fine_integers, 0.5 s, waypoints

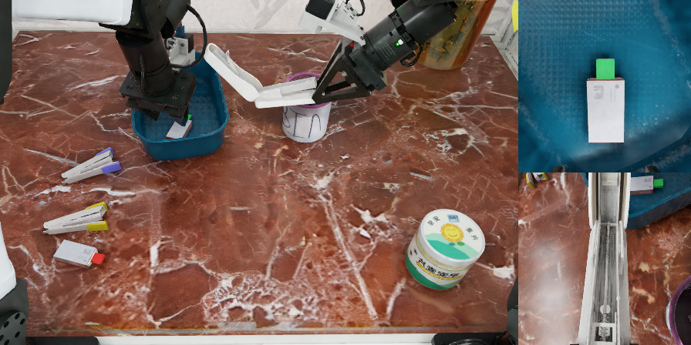R 341 -83 162, -2 70 -71, 95 -20 -23, 29. L 392 157 64, 22 -7 -97, -30 -95 0, 47. Camera -164 24 571, 65 -2 -76, -1 -100 2
34108,-8270,16246,-19672,-14485,-5711,2857,39245,15689,6450,30507,-4713,3510,4678

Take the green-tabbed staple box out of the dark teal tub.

23246,-4773,9019,-14141,-17612,-5973,0,40358,15275,2233,30518,-4695,3553,4718
